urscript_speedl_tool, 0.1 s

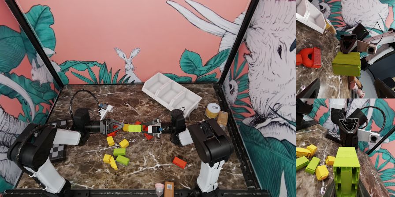R -52 730 430, -100 7 4, 0 -56 83, 31. L -157 716 436, 100 6 3, 7 -80 -60, 87. Camera 882, -2 76 65, 100 3 0

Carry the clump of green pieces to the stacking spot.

speedl(in_tool([0.003, 0.003, 0.001, 0.00, 0.00, 0.00]), a=5) # right
rq_move(255) # right
speedl(in_tool([0.004, 0.006, -0.008, 0.02, 0.03, 0.03]), a=5) # left
rq_move(14) # left
